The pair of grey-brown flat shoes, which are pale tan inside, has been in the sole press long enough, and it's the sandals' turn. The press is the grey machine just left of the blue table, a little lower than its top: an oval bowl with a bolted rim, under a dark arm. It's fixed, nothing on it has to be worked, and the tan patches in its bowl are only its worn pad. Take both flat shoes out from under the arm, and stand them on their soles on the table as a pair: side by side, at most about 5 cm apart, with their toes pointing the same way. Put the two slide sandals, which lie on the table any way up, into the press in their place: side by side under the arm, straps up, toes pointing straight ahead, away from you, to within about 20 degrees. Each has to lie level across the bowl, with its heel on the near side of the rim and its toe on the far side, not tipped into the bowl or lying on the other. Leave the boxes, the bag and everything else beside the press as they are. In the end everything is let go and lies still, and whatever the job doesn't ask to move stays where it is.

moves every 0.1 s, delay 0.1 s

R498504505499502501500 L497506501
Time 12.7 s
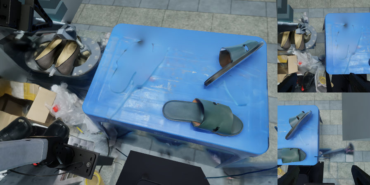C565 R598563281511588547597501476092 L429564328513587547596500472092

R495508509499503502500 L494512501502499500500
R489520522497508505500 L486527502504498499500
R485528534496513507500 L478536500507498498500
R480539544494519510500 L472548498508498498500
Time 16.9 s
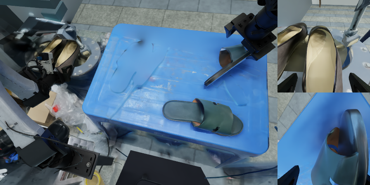C565 R568624342496597522555521419092 L386658364519540590598499479092

R504526493496501497500 L502508515498497501500
R505521491496501497500 L502507511498498501500
R505516491496501497500 L502507505497498500500
R505514490495501498500 L502507503497498500500
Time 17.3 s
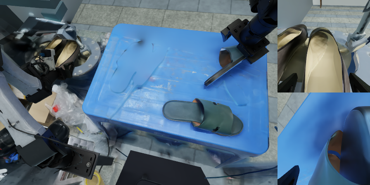C565 R568629343496597522555521419092 L386659368518540590598500480092

R504512490495501498500 L502505502
R504511490496501498500 L503505502
R504510491496501498500 L503505501
R505510491496501498500 L503505501
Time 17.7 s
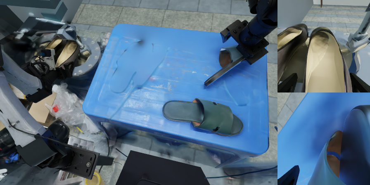C565 R568630343496598521555520419092 L386660369518540590598499481092

R504507492497501498500 L502504500
R504506494497501498500 L501503500
R503503496
R502501498
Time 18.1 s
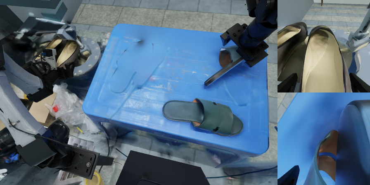C565 R568632341497598519555517418092 L387660369517542589598499482092

hold
hold
hold
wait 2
R500500500500500500460 L500500500500501500460
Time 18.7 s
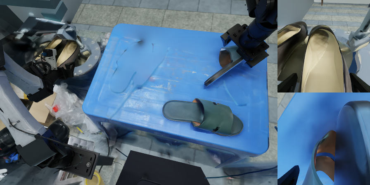C565 R569632341498598518554516418092 L387661369517542589598500482092

R500500500500500500460 L500500500500501500460
R500500500500500500460 L500499500501501500460
R501500500500500500460 L500499500501500500460
R500501500500500500460 L500499500501500500460
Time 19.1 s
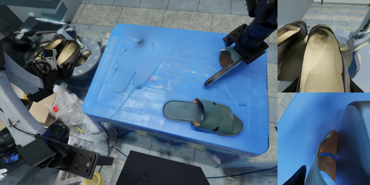C565 R569632341498598519554517418068 L387661369517542589598499482064

R501500500500500500460 L500499500501500500460
R501500499
hold
R500497500 L499496499
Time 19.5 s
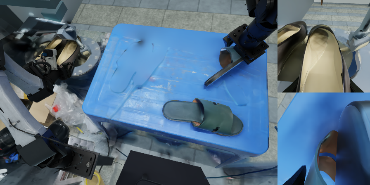C565 R569632341498598519554517418068 L387661369517542589598499482064

R500493499 L499493498
R500482500 L498485495502501500490
R500470501 L497478492503501499490
R500459506503499500490 L497475492503501499490
R500449518509499500490 L495472494504501500490
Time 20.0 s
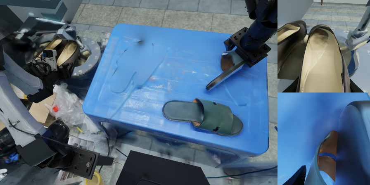C565 R569631336498599510554510416068 L387661367517542589598498482064

R500453519510499500490 L495473499505501501490
R500461517509499500490 L496474502505501501490
R500471514508499500490 L497476503505501501490
R500476514508499500490 L497477503505501502490
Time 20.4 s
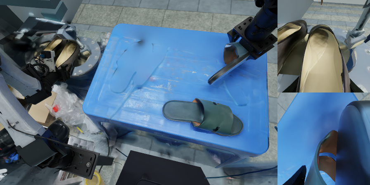C565 R569623338498599512554511416068 L387660366518542589598497482064

R500480512507499500490 L497477503505501502490
R500480512507499500490 L497477503505501502490
R500480512507499500490 L496479504505501502490
R500480513507499500490 L497486502503501501490
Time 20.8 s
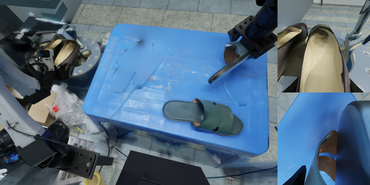C565 R569622338499599513554511417068 L386657366518541590598498481064

R499483510506499500490 L499494500
R500489506504499500490
R500494502
R500494501
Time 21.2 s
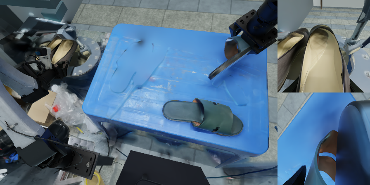C565 R569619340498599517554515417068 L386654367518539590598499481064

R500495501
R500495501
R499495501
R500495501
R500495501
R500495500
R500495500
R500496500
R500496500
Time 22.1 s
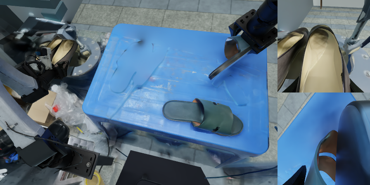C565 R569619341498598517555515418068 L386654366518539590598498481064

R500497499
hold
hold
hold
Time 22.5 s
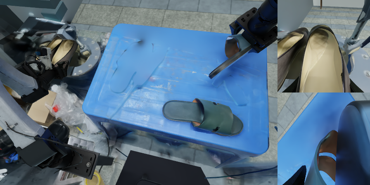C565 R569617341498598519555516418068 L386654366518539590598498481064

R499503499
R499503499
R500503499
R500503499
R500503499
R500503499
R500503499 L499499496
R500502499 L498498491
R500502499 L495496478
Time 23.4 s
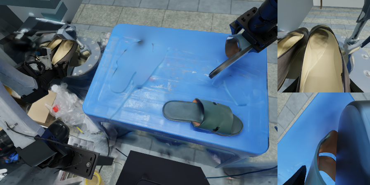C565 R569617341498598519555517418068 L386654366518539590598498481064

R500502499 L494493468
R500502499 L493490456
R499502499 L494487450501503502490
R500502499 L495485447502504502490
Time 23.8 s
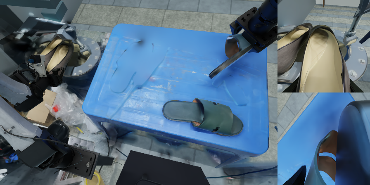C565 R569617341498598519555517418068 L382652354515541590599496485064

L497485446502505502490
L503484448502507503490
L508481449502508503490
L523473456502511505490
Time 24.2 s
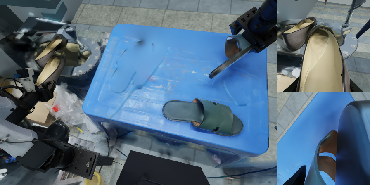C565 R569617341498598518555516418068 L379648334514544589599493487064

L534466461502514507490
L543462468501516509490
L543462472502516510490
L545463483501515510490
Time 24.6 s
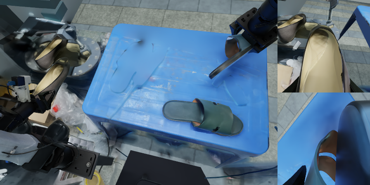C565 R569618341498598518555516418068 L390637319522550584597491479064

L548466492500515508490
L552470513498515506490
L554476527496514503490
L555483535492508497490
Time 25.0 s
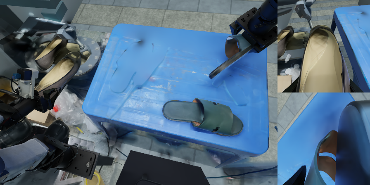C565 R569618341498598518555516418068 L406624319531552580592505461064

L551485539490503495490
L551485538492496495490
L551483538496492496490
L555488531498486494490
